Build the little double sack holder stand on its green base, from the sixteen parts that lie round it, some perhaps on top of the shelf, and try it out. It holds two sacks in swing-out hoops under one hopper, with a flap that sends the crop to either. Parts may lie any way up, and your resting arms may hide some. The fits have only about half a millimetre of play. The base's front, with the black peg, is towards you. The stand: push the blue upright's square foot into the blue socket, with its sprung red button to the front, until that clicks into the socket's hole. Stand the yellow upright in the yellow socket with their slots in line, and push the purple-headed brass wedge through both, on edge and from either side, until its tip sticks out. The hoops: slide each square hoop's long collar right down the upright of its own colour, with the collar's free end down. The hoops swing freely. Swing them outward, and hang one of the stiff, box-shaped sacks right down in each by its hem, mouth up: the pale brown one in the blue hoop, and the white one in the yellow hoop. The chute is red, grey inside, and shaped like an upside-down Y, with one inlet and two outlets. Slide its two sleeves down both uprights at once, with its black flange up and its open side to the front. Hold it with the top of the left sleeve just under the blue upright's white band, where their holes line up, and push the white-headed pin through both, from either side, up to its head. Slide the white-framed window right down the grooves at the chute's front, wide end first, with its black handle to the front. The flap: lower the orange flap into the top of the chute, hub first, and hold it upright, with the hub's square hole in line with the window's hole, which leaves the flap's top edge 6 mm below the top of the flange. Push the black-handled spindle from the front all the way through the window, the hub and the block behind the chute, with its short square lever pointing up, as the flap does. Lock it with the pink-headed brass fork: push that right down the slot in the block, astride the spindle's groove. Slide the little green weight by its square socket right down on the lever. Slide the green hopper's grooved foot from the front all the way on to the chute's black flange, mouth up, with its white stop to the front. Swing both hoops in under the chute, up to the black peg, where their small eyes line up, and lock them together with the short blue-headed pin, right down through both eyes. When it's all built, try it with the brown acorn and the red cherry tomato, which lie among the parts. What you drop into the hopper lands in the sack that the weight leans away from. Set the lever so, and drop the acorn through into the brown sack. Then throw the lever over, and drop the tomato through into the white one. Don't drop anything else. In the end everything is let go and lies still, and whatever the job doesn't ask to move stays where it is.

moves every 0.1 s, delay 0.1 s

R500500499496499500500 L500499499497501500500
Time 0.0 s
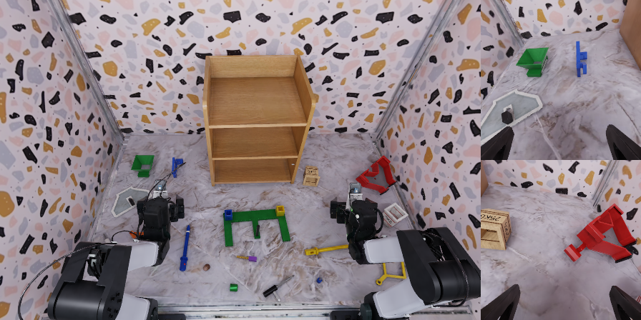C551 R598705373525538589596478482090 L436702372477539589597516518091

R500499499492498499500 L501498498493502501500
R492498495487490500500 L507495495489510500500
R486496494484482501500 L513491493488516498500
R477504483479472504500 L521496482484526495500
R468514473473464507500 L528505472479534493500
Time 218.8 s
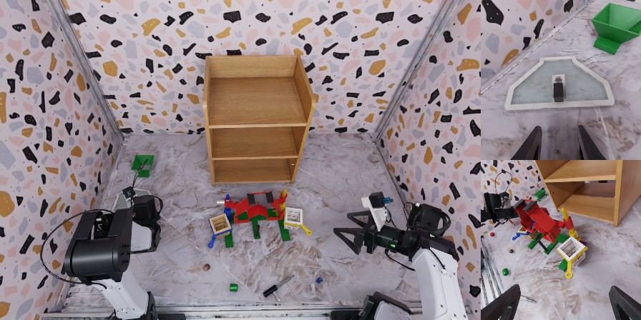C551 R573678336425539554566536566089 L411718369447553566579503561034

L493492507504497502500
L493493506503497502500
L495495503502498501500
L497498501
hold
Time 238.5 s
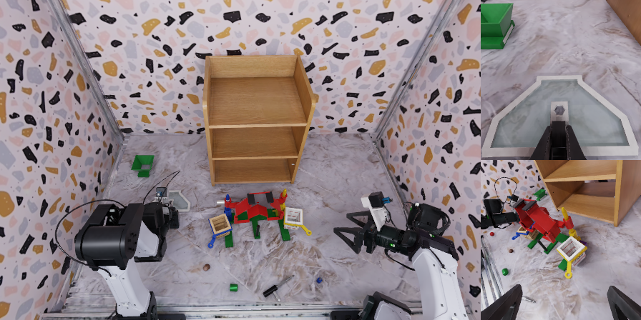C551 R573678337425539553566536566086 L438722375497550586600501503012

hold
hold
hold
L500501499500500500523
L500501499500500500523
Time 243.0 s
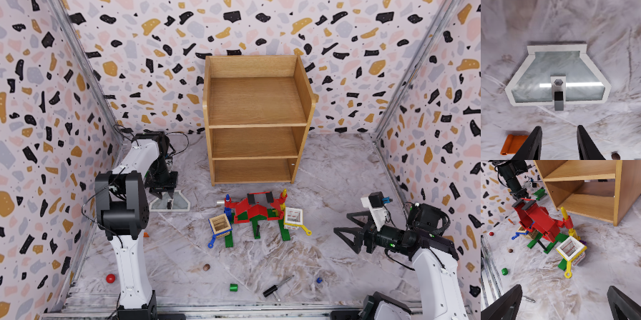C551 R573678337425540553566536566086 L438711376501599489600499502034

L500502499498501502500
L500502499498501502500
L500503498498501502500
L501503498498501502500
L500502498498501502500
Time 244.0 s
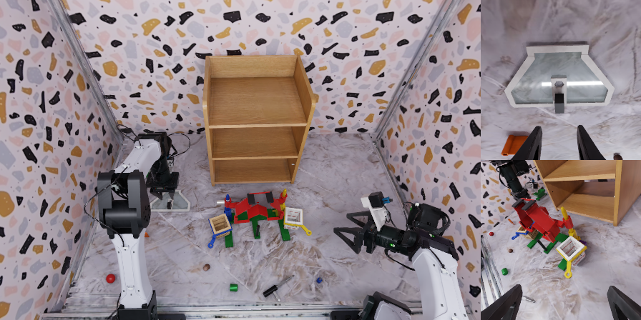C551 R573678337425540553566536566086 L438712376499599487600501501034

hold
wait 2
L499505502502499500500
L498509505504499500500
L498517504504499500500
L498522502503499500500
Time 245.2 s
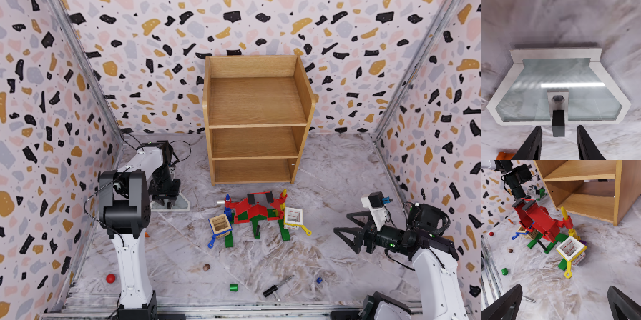C551 R573678337425540553566536566086 L439720375499599488600501502034

L498509498
L498507499
L499506499
L499506499
L498505499
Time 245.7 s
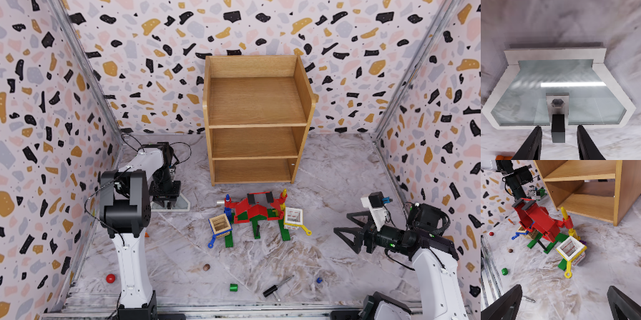C551 R573678337425540553566536566086 L439722374499599487600501502034

L499504499
L499503500
L500502500500500500467
L500501500500500500467
L500500500500500500486
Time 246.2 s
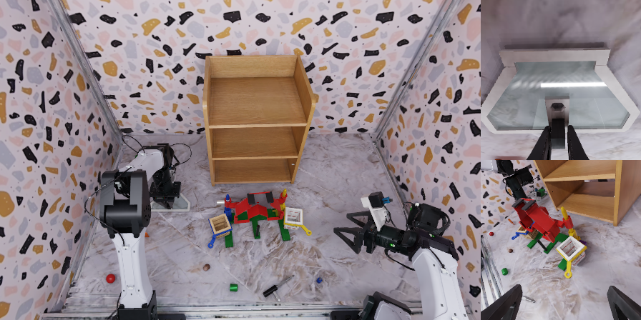C551 R573678337425540553566536566086 L439723374499599487600501502013

L500500500500500500490
L500500500500500500490
L500500500500500500490
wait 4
L500489499
L500478499
L497469498501501501490
L494459499502503502490
L483452501507504507490
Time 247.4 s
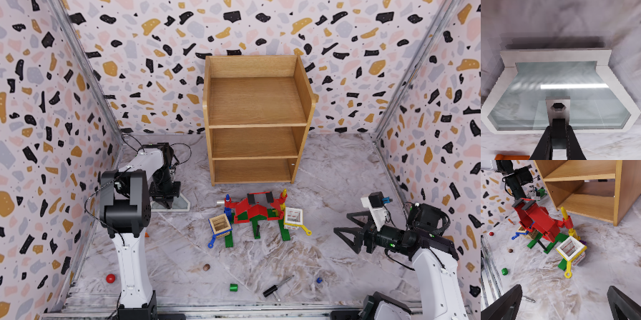C551 R573678337425540553566536566086 L438721374498599485600502501012

L472444503513504511490
L456432500518504517490
L444425496521503522490
L438423489521502526490
L437422486522501529490
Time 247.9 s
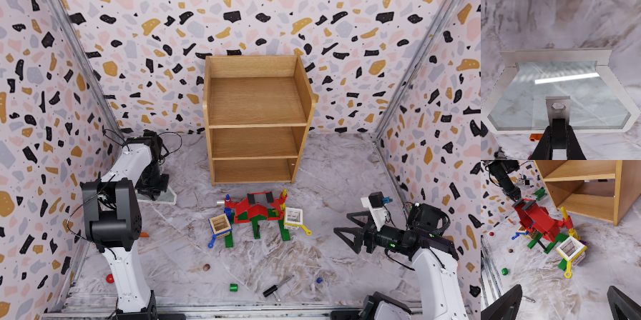C551 R573678337425540553566536566086 L426703372483598500598517500012

L454426488523499527490
L470430493526497525490
L499439507529499519490
L521447517532501515490
L548453527534504508490
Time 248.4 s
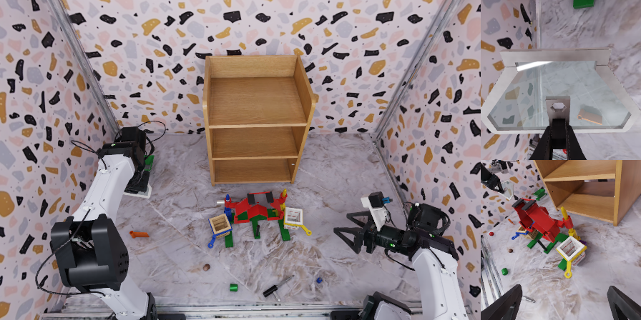C551 R573678337425540553566536566086 L416681366457587523590543507012

L563456531536506503490
L573456529537506497490
L578456524537507493490
L580454515537506488490
L581453508536507485490
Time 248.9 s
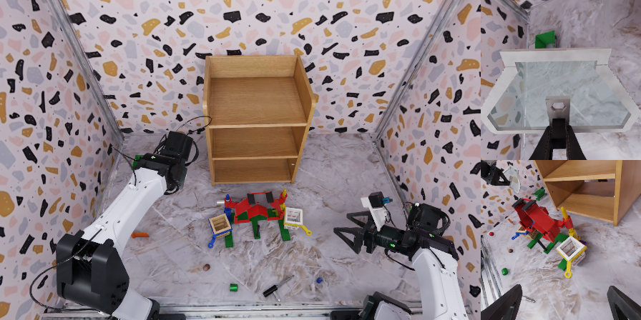C551 R573678337425540553566536566086 L446673374462574555590543504012

L581451499535507481490
L580449493534507478490
L578448484532507475490
L576447477530507472490
L573447468527508469490
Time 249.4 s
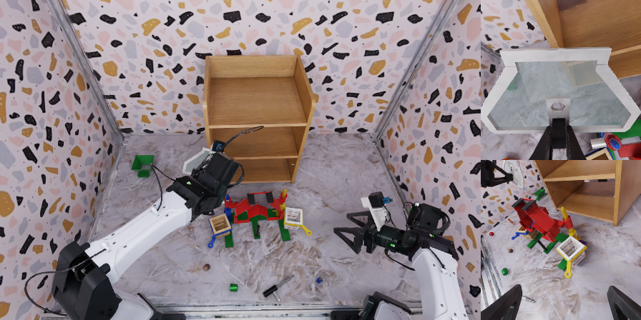C551 R573678337425540553566536566086 L481665368488559580596526495012

L569446462524508466490
L564446455521508463490
L559445449518509461490
L552446442514510459490
L547445438511510457490
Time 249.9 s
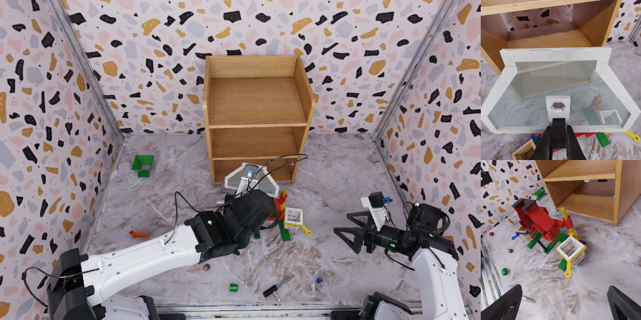C551 R573678337425540553566536566086 L511657348522542588597498477012

L541451437507510458490
L537457436504509460490
L526469449503504467490
L517476462503499473490
L505492495507487484490
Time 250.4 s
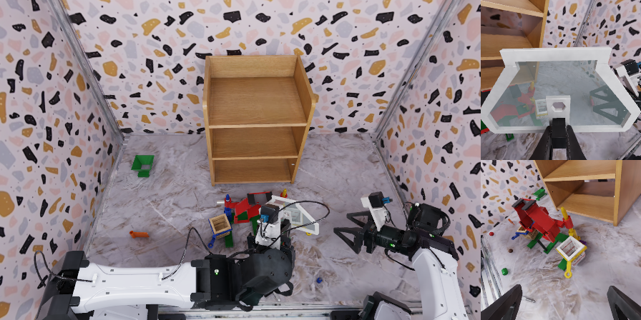C551 R573678337425540553566536566086 L529651320550526582585469458012

L497508521510478495490
L489526542512470504490
L482533551512467510490
L476532551512467511490
L473530547512469512490
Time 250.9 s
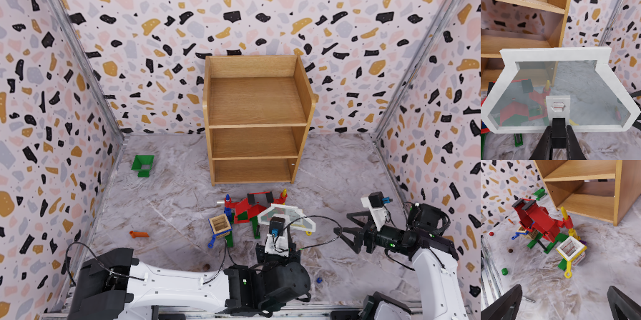C551 R573678337425540553566536566086 L530666329526521594596482478012

L473525537511473510490
L474521531510477509490
L478513524508482506490
L481508520507485503490
L488504517506490498490
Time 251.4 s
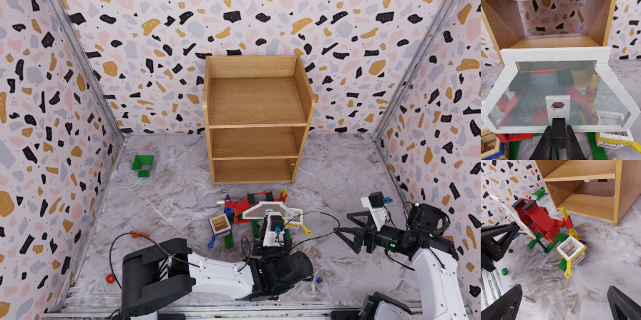C551 R573678337425540553566536566086 L521683342495514599600504505012

L492503515505493495490
L493502511504495496490
L494499509503495497490
L495494506503496497490
L496492504503497497490
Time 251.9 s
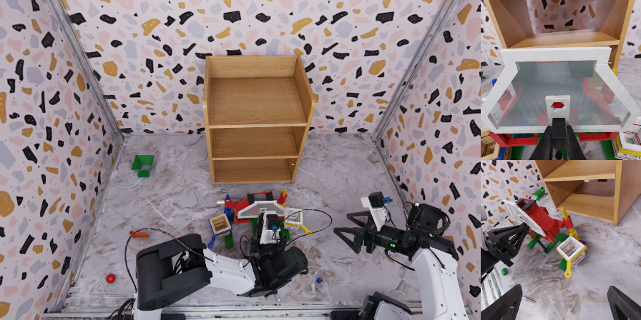C551 R573678337425540553566536566086 L519689347489512599599507510012

L497490503503497496490
L497491503503497496490
L497490503502497496490
L497490503502497496490
L498491502502497497490
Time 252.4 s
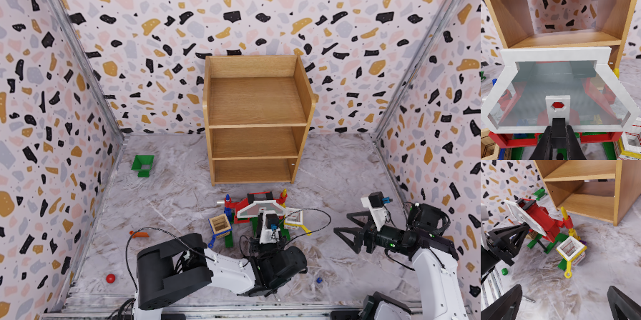C551 R573678337425540553566536566086 L518689347488512599599506511012

L498491502502497497490
L499492502502498497490
L499492502501499498490
L501494501
L503495499
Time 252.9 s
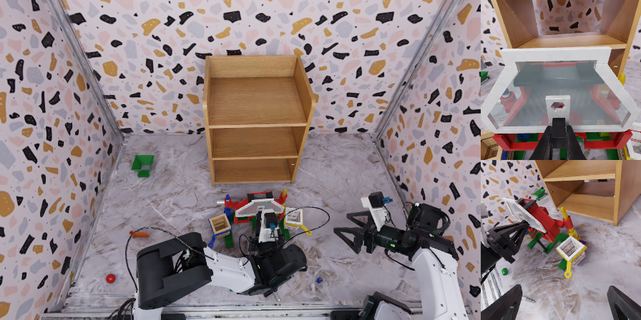C551 R573678337425540553566536566086 L517688348485511598599505514012

L503496499
L502497499
L502498498
L502499498
L502501499
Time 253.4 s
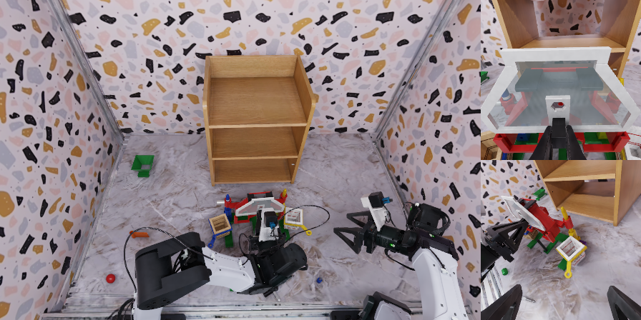C551 R573678337425540553566536566086 L517686348485510598599503514012

L502502499
L501502500
L501502499
hold
L501502500
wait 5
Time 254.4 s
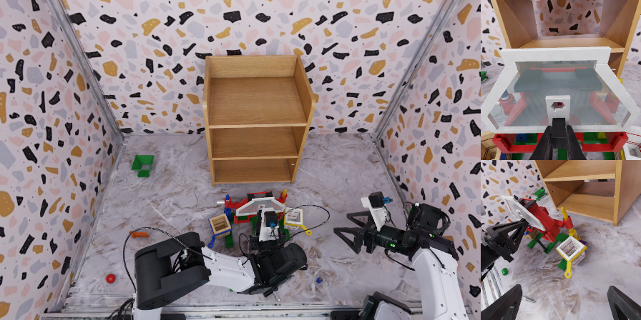C551 R573678337425540553566536566086 L517686348486511598599503514012

L500501500501500500490
hold
L499503500
L498506501501499499490
L498508501
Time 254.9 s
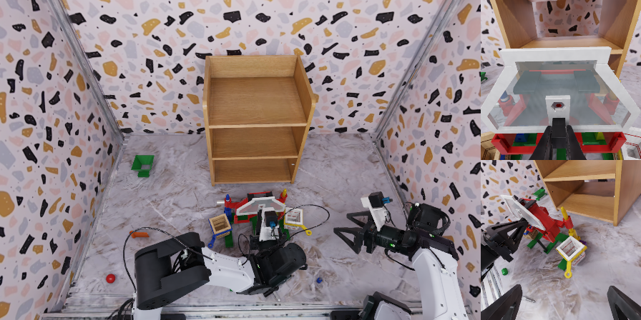C551 R573678337425540553566536566086 L518686348487510599599502513012

L499509501
L499511500
L499514500
L499516500
L499517500499500503490
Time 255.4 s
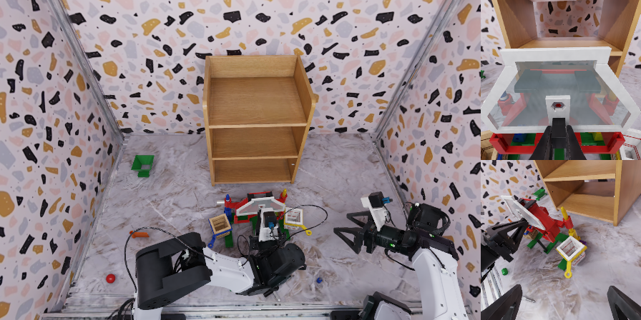C551 R573678337425540553566536566086 L518686348487509599599500513012

L499518500499500503490
L499518500
L500517500
L500517500
L499518500
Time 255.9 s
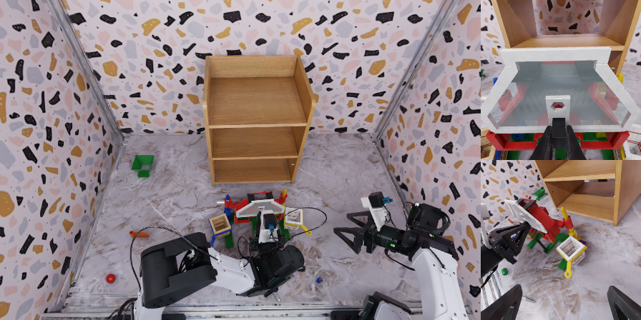C551 R573678337425540553566536566086 L518689348487509599599501513012

L499519500
L500500500500500500490
L500500500
hold
hold
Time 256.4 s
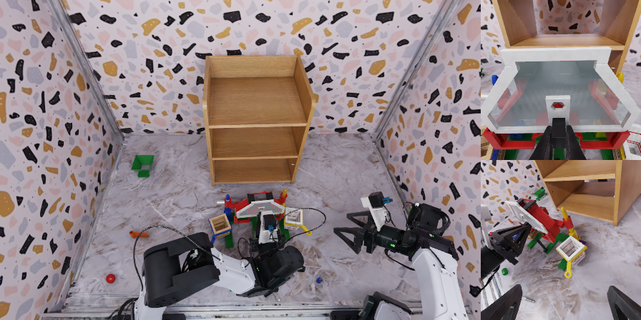C551 R573678337425540553566536566086 L518690348487509599599500513012

L500498500
L501494500500500499490
L501493500
L501490500499500500490
L500488500499500502490
L500487500
L500487500499499502490
L500494501
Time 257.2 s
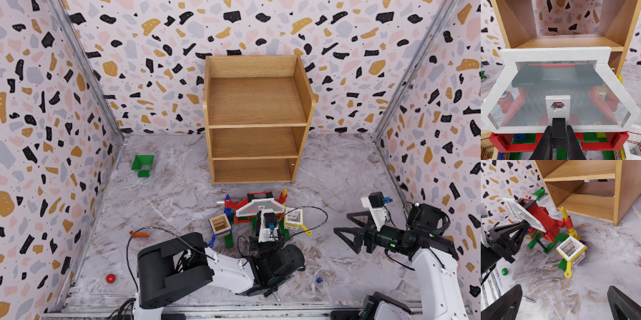C551 R573678337425540553566536566086 L517687348487510599599503513012

L500499501
L499502500
hold
hold
hold
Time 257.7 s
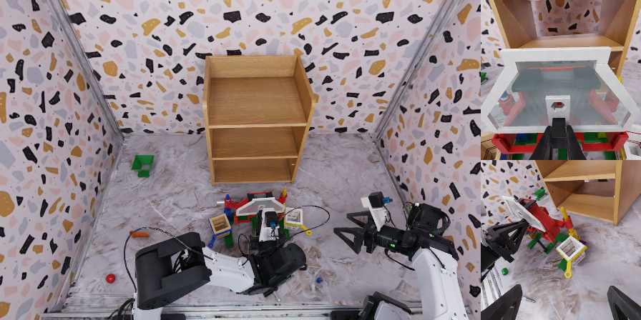C551 R573678337425540553566536566086 L518687348487510599599505513012

hold
hold
hold
hold
hold
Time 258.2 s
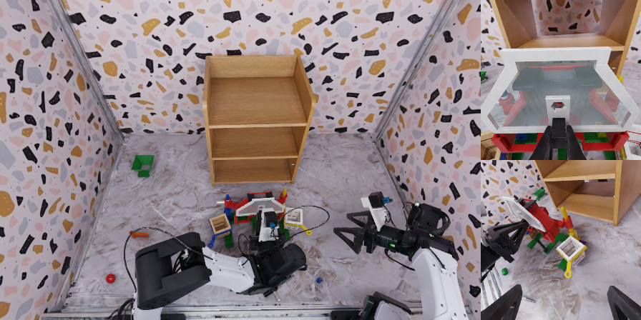C551 R573678337425540553566536566086 L517687348487511599599504513012

L500501501
L500502501
L500503502
L500505502
L500505502
L499505502
L499504501
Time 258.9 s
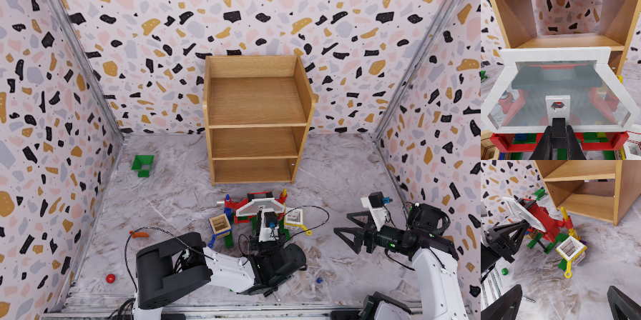C551 R573678337425540553566536566086 L518687348487511599599503513012

L499503501
L499504501
L499503501
L499504501
L499503501
L498504501
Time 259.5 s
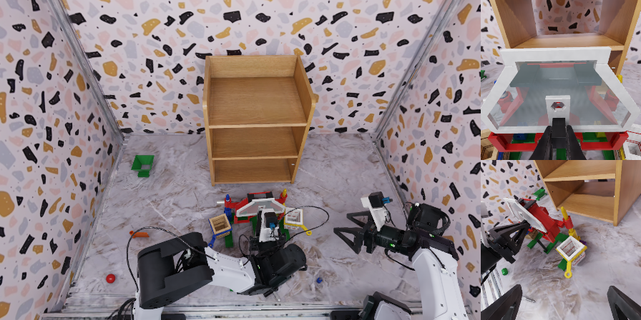C551 R573678337425540553566536566086 L518688348487511599599503513012

L498504501
L498506501
L498509500
L498511500
L497512500
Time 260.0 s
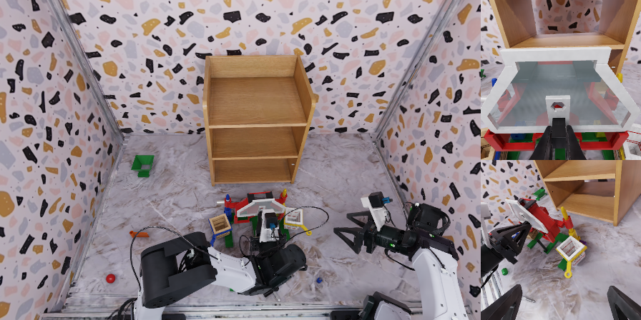C551 R573678337425540553566536566086 L518689348486510599599502514012

L497511500
L497513500
L497515500499501503490
L497515500498501504490
L500500500500500500490
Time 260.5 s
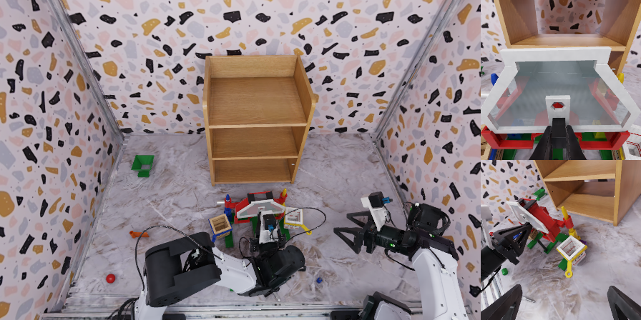C551 R573678337425540553566536566086 L518690349486509599599498515012

L500500500500500500490
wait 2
L501497500
L501494500500500499490
L501493501
L502491500
L501488500
L502487500499501499490
L503486500499502500490
